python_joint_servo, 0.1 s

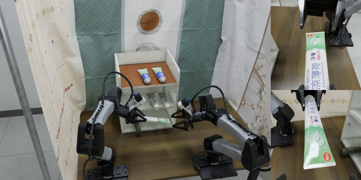R joints 17 26 24 -30 -60 -28, 115 -84 204, 16 95 -26, 99 -17 -2, 75. L joints -20 53 48 -55 60 52, 127 69 233, -7 -90 -43, -100 3 8, 29. Camera -862 248 1061, 83 -12 -55, -15 -99 -1
right.servo_j([0.290, 0.450, 0.415, -0.525, -1.048, -0.481])
right.gripper.move(0.075)
left.servo_j([-0.357, 0.921, 0.838, -0.968, 1.044, 0.902])
left.gripper.move(0.029)

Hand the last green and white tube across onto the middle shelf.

right.servo_j([0.212, 0.456, 0.436, -0.636, -1.112, -0.599])
right.gripper.move(0.076)
left.servo_j([-0.340, 0.872, 0.893, -0.901, 0.946, 0.715])
left.gripper.move(0.000)
